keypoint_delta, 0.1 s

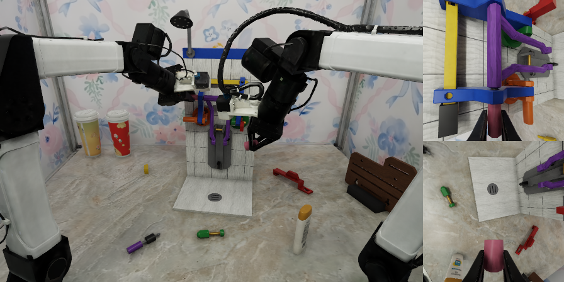R 102 249 565, -25 89 38, 27 -31 91, 21. L -59 181 735, 57 50 64, -9 82 -57, 14. Camera 484, 0 40 92, 100 -1 0

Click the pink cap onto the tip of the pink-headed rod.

R520475534471492479456504461 L500500500501488508499512492
